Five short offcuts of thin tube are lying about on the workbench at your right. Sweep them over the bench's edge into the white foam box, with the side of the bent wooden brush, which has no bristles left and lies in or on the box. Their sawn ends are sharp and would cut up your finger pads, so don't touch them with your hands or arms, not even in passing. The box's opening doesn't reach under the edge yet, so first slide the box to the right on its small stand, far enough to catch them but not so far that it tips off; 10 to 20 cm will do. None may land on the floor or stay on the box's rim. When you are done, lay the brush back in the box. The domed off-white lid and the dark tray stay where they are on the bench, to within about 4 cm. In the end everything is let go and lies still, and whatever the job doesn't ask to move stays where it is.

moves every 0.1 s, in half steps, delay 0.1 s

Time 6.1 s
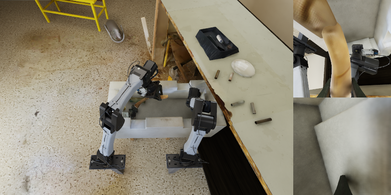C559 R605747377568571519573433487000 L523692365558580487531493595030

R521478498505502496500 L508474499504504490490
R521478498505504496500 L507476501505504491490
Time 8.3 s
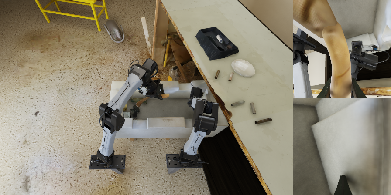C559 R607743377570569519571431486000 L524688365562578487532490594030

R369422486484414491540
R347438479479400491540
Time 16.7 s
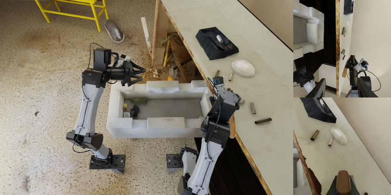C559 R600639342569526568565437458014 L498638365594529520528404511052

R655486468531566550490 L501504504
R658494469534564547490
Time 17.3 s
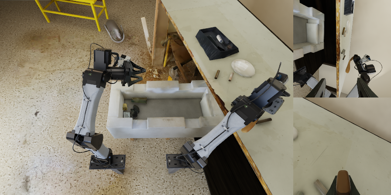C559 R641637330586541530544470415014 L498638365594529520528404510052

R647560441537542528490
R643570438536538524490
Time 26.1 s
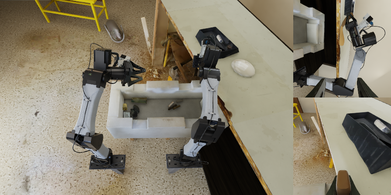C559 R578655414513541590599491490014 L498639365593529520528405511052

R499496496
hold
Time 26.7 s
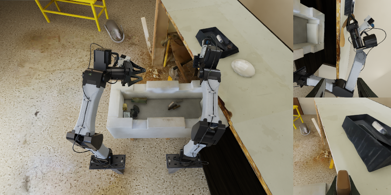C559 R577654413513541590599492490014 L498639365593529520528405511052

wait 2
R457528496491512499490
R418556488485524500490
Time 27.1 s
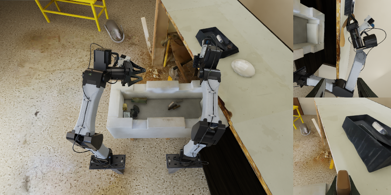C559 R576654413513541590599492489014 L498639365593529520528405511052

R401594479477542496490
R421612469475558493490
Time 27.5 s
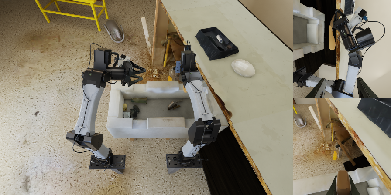C559 R553673410530553579595487473014 L498639365593529520528405511052

R469644471486576476490
R467650472493574471490
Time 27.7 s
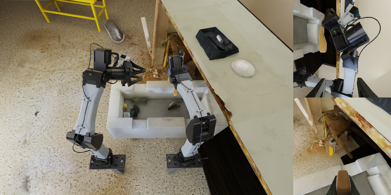C559 R549682408540556572591482463014 L498639365593529520528405511052

R473644470501568465490
R477636468510562461490
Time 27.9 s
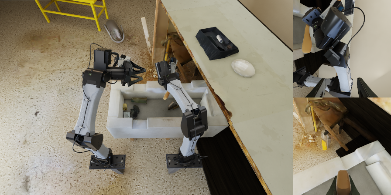C559 R544696406554556562583473452014 L498639365593529520528405511052

R481630469520552458490
R481628469525542455490
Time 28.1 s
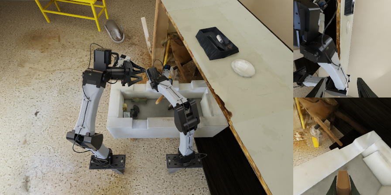C559 R541709403567551554574464442014 L498639365593529520528405511052

R478626468529528454490
R477624468530518456490
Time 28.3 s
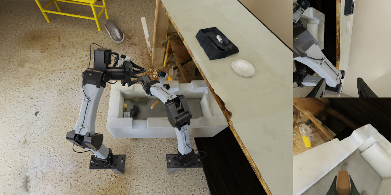C559 R538725400578540549563457435014 L498639365593529520528405511052

R477624470528508463490
R478626477527500470490
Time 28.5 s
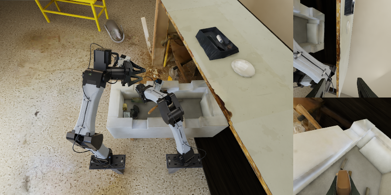C559 R536737396582532548557454432014 L498639365593529520528405511052

R485592489522498480490
R494560496517498484490
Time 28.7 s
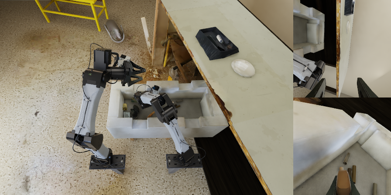C559 R535745395583528548556453431014 L498639365593529520528405511052

R497522503515498490490
R495500509512496491490
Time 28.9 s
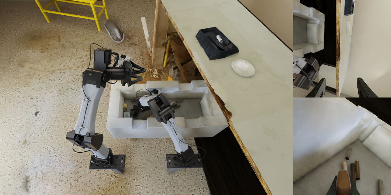C559 R536749394584526548555455430014 L498639365593529520528405511052

R494492511510496492490
R493492509505496491490
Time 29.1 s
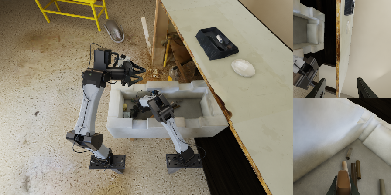C559 R536748394584525549555455429014 L498639365593529520528405511052

R493492509505496491490
R493494509505494491490
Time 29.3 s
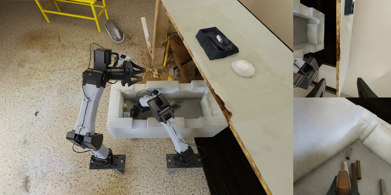C559 R536748394584525549555456429014 L498639365593529520528405511052

R494496507503496492490
R496498501499496492490
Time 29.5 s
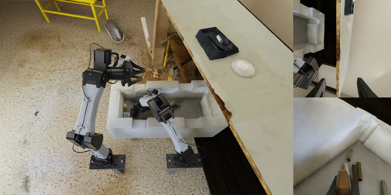C559 R535747395583523550555458428014 L498639365593529520528405511052

R498502501498498494490
hold
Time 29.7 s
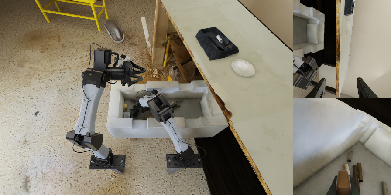C559 R535747395583521551555457428014 L498639365593529520528405511052

hold
R499502498497500499540
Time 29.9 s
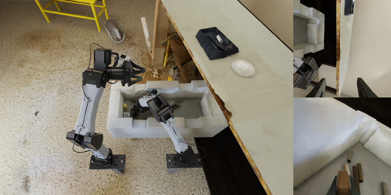C559 R535747396583521551555457428014 L498639365593529520528405511052

R499502498497500499540
R493500494500500500529
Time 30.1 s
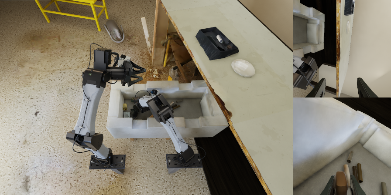C559 R535748395584521551554455429052 L498639365593529520528405511052

R486496493
R469484482
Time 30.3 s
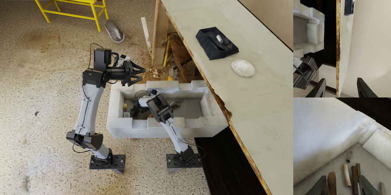C559 R534747395584520551554452430054 L498639365593529520528405511052

R455474475507502508500
R452456476517502517500
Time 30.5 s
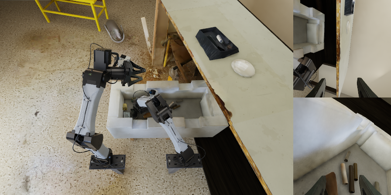C559 R531744393584519551553447433054 L498639365593529520528405511052

R457446479528504526500
R477420486532506532500
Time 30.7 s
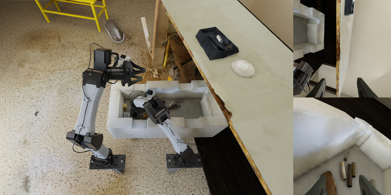C559 R527741391583518553555450433054 L498639365593529520528405511052

R489390494540508540500
R497356497544508545500
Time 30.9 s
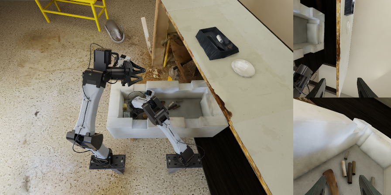C559 R525737390582520554557459429054 L498639365593529520528405511052

R500344496541506544500
R504396490527504530500
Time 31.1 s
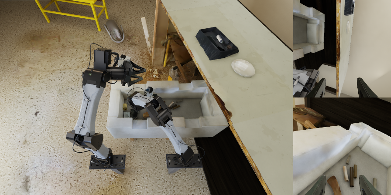C559 R524723392580522556560476424054 L498639365593529520528405511052

R508450488512504519500
R508490488504504509500
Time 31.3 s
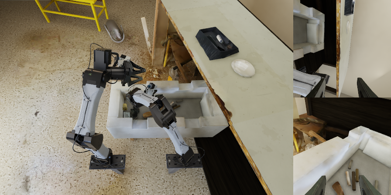C559 R524717392579522557561482423054 L498639365593529520528405511052

R508500488501504508500
R508498488501504508500
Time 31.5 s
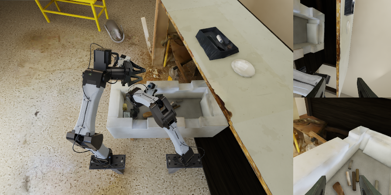C559 R524717392579523557561483423054 L498639365593529520528405511052

R508498488500502506500
R505496491500502506500
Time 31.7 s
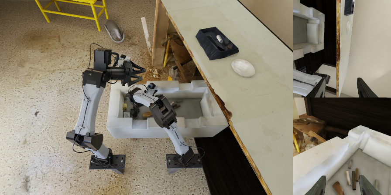C559 R525718391579523556561482423054 L498639365593529520528405511052

R502490495502502506500
R501486497504502505500
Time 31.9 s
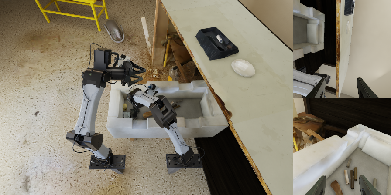C559 R525718390579525556560483422054 L498639365593529520528405511052

R500490500504500505500
R500494500
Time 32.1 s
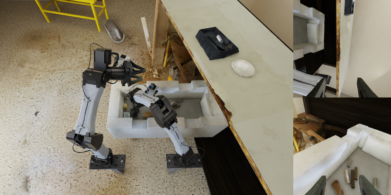C559 R525717390579525556560484422054 L498639365593529520528405511052

hold
hold
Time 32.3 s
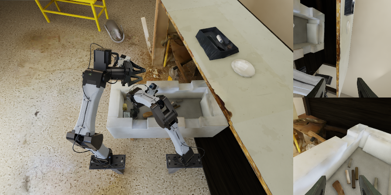C559 R525716390579525556560486422054 L498639365593529520528405511052

R500504500
R500504500
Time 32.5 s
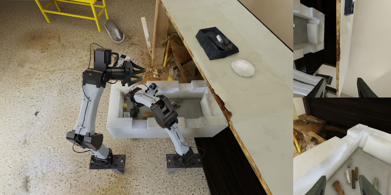C559 R525716390579525556560486422054 L498639365593529520528405511052

hold
hold
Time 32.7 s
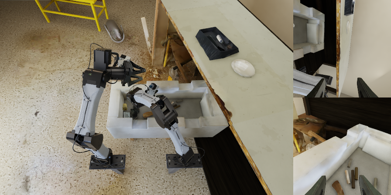C559 R525716390579525556561485422054 L498639365593529520528405511052

hold
hold
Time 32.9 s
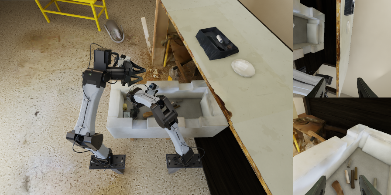C559 R525716390579525556561484422054 L498639365593529520528405511052

hold
hold
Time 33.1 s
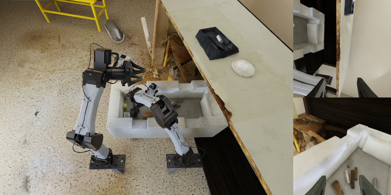C559 R525716390579525556561484422054 L498639365593529520528405511052

hold
hold
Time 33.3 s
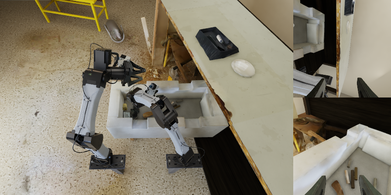C559 R525716390579525556561484422054 L498639365593529520528405511052

hold
hold
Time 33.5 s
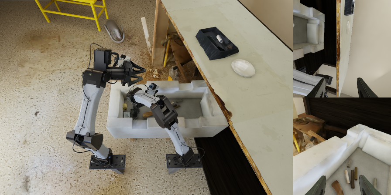C559 R525716390579525556561484422054 L498639365593529520528405511052

hold
hold
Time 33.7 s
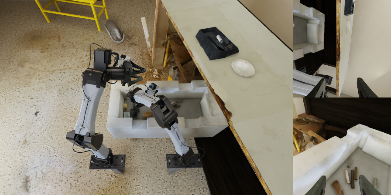C559 R525716390579525556561484422054 L498639365593529520528405511052

hold
hold
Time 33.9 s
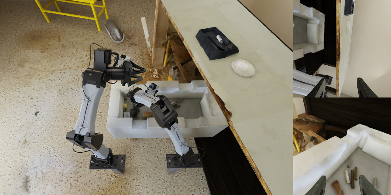C559 R525716390579525556561484422054 L498639365593529520528405511052

done
